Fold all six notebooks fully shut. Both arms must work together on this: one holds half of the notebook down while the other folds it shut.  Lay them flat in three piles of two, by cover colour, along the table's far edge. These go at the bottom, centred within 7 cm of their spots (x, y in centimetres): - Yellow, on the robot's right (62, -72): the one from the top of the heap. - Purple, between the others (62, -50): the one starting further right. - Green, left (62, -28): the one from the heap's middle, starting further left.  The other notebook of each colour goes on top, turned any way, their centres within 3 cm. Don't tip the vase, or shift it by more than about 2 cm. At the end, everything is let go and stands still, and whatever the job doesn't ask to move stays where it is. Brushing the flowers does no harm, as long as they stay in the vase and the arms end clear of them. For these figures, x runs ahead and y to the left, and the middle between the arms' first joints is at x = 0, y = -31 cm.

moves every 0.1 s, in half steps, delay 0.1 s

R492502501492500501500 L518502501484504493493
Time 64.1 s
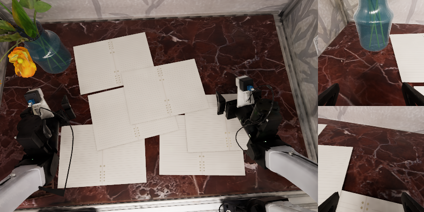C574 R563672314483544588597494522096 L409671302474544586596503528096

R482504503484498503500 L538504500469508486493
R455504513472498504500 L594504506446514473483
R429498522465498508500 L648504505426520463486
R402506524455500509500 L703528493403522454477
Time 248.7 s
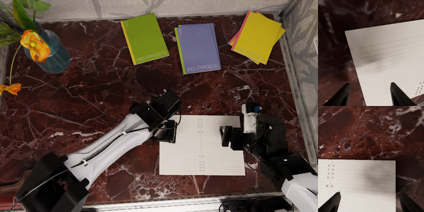C574 R565681281486584553599516500091 L505687275524597494596475491062

R508562468482504499500 L499522492
R514556469482504495500 L499522492
R520552471483504491500 L497520490
R518548469483504491500 L497518490
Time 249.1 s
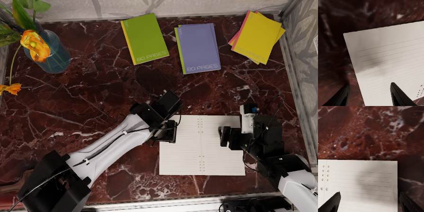C574 R565684281486583553599516500091 L505688276525597494596475491062

R518546467481504491500 L497516490
R516546465481502491500 L497514490
R514546463478502493500 L497514490
R514546463480502493500 L495514490
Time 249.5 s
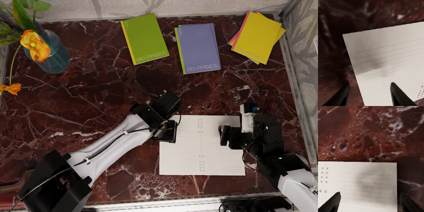C574 R565684282487583554599516500091 L505689275525597494596475491062

R514544463480502493500 L497510490
R514538467482502493500 L497510490
R509524477488502495500 L497510490
R507514484490502497500 L497510492
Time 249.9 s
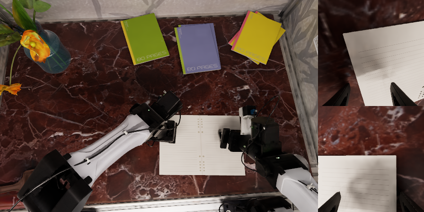C574 R566688279489586550599514498091 L505689275525597494596475491062

R505514484490502497500 L497510492
R505514484490502497500 L497510492
R505514484492502498500 L499510492
R503514484492500499500 L497510492
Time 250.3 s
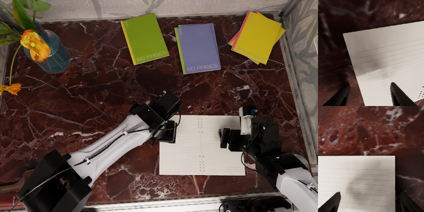C574 R566688279490586550599513498091 L505689275525597494596475491062

R503514482492500499500 L497510492
R503514482492500499500 L497510492
R503512484492500499500 L497510492
R503512484492502499500 L497510492
R501512484492502499500 L497510492
R501512484492502499500 L499510492
R501512484492500499500 L499510492
R501512484492500499500 L497510492
R503510490492502501481 L499510492498500500490
R502506496492502505481 L499512492498500500490
R498504496491500509469 L499512492498500500487
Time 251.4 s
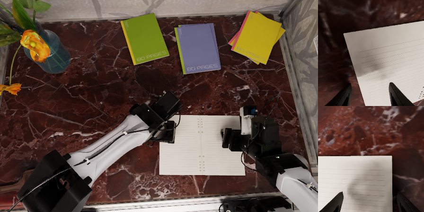C574 R569688279493587549599511496073 L504689275524597495596475491052

R488504495493496514479 L500510494496500500492
R482504493495494516468 L500510494496500500491
R474506492497492518479 L502510494496500500495
R472504492497492518482 L502510494
